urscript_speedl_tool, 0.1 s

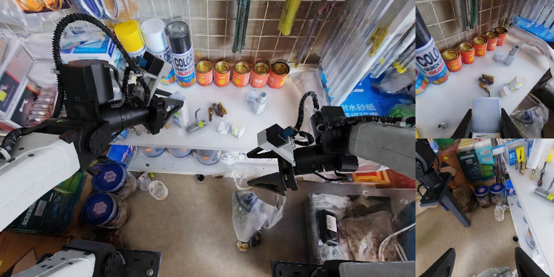R 87 465 163, -91 41 1, 10 20 98, 70. L -90 389 302, 66 47 59, 70 -7 -72, 29. Camera 549, -3 89 46, 100 3 0

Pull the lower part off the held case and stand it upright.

speedl(in_tool([0.001, 0.007, 0.039, -0.01, -0.01, 0.03]), a=5) # right
rq_move(65) # right
speedl(in_tool([-0.031, 0.104, 0.003, -0.48, 0.01, 0.05]), a=5) # left
rq_move(255) # left
